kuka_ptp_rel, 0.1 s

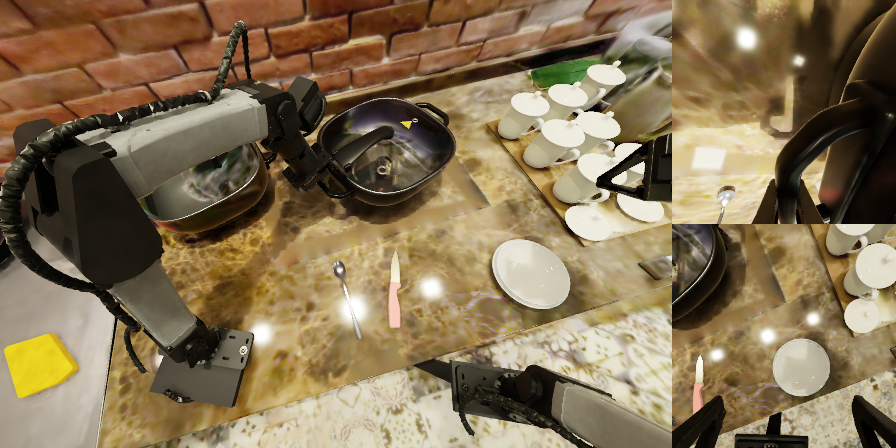R joints -12 77 97 -84 -7 -12, 276 -348 311, 45 3 -89, 3 -100 -1, 93. L joints -24 114 94 -59 12 -70, 373 104 111, 9 -27 -96, 69 -68 26, 14. Camera 57 -1 567, 43 11 -90, 14 -99 -6

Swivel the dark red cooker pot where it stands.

L: PTP_REL {A1 1.26, A2 2.01, A3 3.03, A4 -1.96, A5 0.45, A6 4.11}
L: GRIP(0.0)
